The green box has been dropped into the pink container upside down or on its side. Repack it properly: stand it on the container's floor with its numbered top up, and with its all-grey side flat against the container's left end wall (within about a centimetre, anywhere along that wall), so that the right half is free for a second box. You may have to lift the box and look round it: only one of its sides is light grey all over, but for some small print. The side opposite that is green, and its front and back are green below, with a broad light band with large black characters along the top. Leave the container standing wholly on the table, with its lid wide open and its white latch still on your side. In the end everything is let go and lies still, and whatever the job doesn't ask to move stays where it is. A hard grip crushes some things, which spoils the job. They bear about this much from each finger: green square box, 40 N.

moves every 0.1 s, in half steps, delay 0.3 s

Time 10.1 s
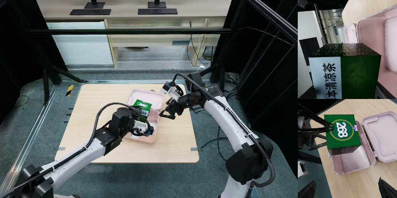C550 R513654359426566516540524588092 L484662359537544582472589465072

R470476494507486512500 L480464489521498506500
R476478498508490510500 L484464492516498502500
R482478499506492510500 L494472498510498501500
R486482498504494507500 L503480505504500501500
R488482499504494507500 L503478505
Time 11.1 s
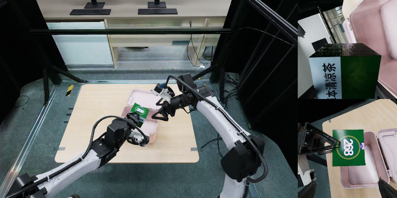C550 R504652357420560508526523594092 L481664354535538586459588478072

R490484499503496505500 L500466506508498494500
R490484499503496505500 L500468506506498493500
R490484499503496505500 L502468507506498493500
R490484499503496505500 L502468507506500493500
R490484499503496505500 L502468507508500494500
R490486499503496505500 L502466507508498494500
R492492498 L500468506507498496500
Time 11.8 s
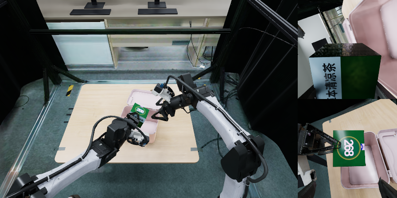C550 R504652357420560508526523594092 L481664354535538586458588478072

R496496499 L500468506505498495500
L500468506505498495500
L500468506506498493500
L500468506506498493500
L500468506505500495500
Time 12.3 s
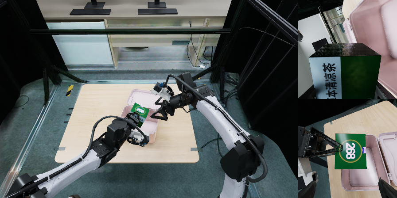C550 R503651357419558507524523594092 L481664354535537586458588479072

L501468504505500495500
L500468506505498495500
L500468506505498495500
L500468506506498493500
L500468506506498493500
L500468506505498495500
L500468506505500495500
R492526500494502500500 L501484502503500497500
R485552500487502501500 L500500500500500500500
R472580497481502501500
R462600494477504500500 L498496499
R458594495480506497500 L498490499
R460580494482508491500 L498490499
R468564496486508490500 L498490499
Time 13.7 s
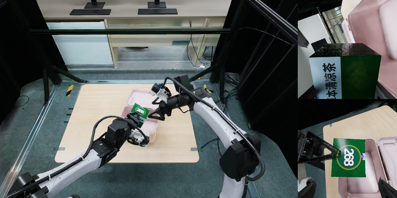C550 R498655359417555508523521595092 L481665355535538585458588478072

R475556500488510491500 L498490499
R487552501488510491500 L498490499
R496548499488510491500 L498490499
R500530500493504494500 L498490499
R501514498497500497500 L498490499
